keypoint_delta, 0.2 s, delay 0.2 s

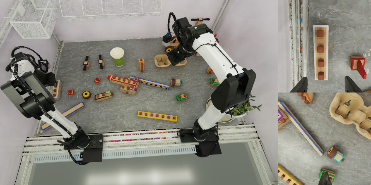R 160 626 511, -18 95 24, 82 1 57, 0. L -521 740 452, -6 97 22, 99 3 13, 51. Camera 844, -2 88 47, 100 2 0

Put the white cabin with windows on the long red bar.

L488525504512498502503503503
